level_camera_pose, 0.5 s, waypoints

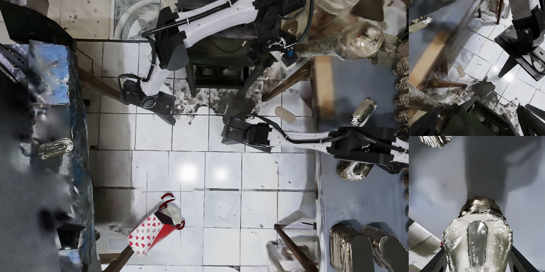R 662 762 -32, -1 100 2, 79 2 -62, 67. L 246 636 278, 44 77 -47, -84 16 -52, 91. Camera 860, 3 100 6, 100 -3 0
R666691242499600502579502438067 L561659319544577453416516448091

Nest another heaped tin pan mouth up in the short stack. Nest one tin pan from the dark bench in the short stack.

R666692241498600501579502439026 L561659319544577453416516448092
